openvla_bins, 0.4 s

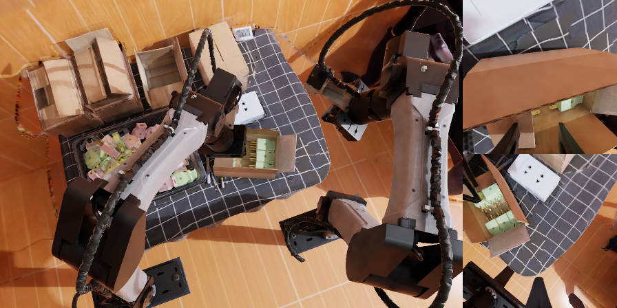R 199 -75 681, -39 7 92, 53 -80 28, 0. L 7 -5 763, 33 30 90, 94 1 -35, 41. Camera 808, 0 -31 -95

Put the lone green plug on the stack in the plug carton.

131 157 152 131 110 79 0 137 135 145 129 109 133 111
